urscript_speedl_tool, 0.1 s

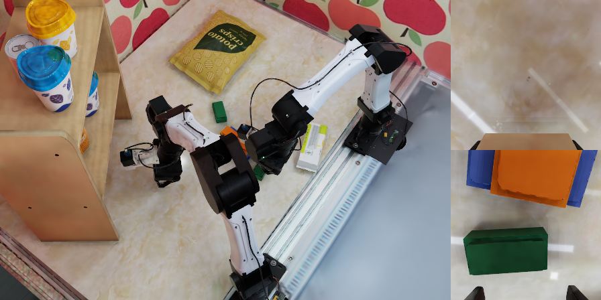R 133 1122 666, -10 99 12, 50 -6 86, 63. L -166 1117 625, -30 95 -7, -17 1 98, 63. Camera 1170, 0 85 53, 100 -1 0

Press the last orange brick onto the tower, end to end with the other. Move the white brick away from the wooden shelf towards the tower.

speedl(in_tool([-0.008, 0.000, 0.007, 0.00, 0.00, 0.00]), a=5) # right
rq_move(81) # right
speedl(in_tool([-0.063, 0.021, -0.005, -0.01, -0.02, 0.18]), a=5) # left
rq_move(115) # left
